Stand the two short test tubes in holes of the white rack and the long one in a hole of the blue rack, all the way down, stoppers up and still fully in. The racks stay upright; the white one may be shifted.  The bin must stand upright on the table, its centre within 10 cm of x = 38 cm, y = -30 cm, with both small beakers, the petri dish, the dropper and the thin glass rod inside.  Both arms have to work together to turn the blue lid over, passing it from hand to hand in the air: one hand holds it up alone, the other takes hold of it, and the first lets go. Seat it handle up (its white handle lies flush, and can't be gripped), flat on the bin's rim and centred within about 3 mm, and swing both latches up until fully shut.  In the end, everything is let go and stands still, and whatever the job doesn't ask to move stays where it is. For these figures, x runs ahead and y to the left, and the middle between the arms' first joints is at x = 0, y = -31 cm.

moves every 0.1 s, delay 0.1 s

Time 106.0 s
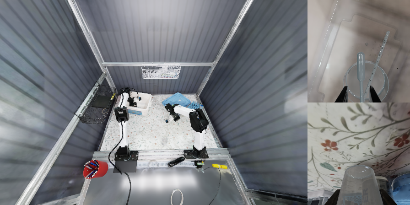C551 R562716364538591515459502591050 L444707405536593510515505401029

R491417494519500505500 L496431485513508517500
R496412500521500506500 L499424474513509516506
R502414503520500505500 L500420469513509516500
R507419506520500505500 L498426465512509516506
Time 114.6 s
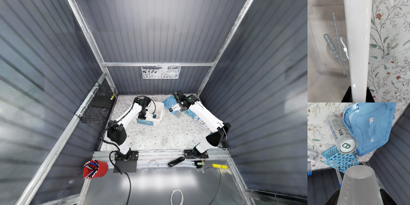C551 R562660367525580554461457581049 L476685347501600506480506402015

L528489488509493498490
L529489486509493498490
L529490486509493498490
L528490488509493499490
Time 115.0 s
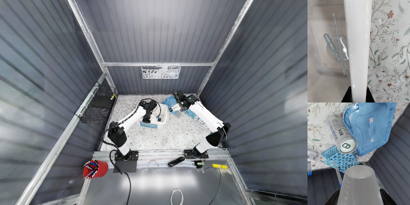C551 R562660367525580554461457581049 L486685338501600506482506402015

L528491489510493499490
L525491491510493499490
L523492495510493499490
L517492502509493499490
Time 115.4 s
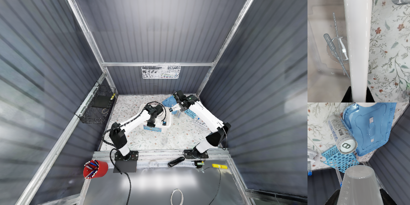C551 R562660367525580554461457581049 L495685329501600506482506402015

L513497507510494499490
L511500510510494499490
L512503510510495499490
L512505511510496499490
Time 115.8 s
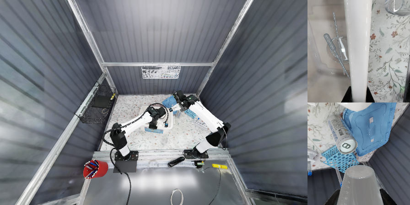C551 R562660367525580554461457581049 L498685326501600507486507401015

L510505512509497499490
L507506512508497500490
L506508512507498500490
L505510511506498500490
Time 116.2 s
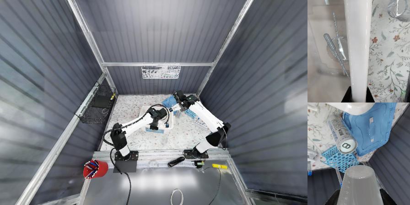C551 R562660367525580554461457581049 L499687327501600510487510401015

L504511510506498500490
L503509509505498500490
L502507507504498500490
L501505506503498501490
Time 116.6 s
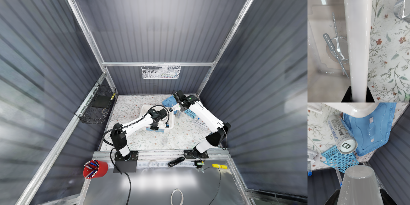C551 R562660367525580554461457581049 L500688328502599513487513402015

L501504505503498501490
L501504505503498501490
L501504505503498501490
L501504505
L501503504
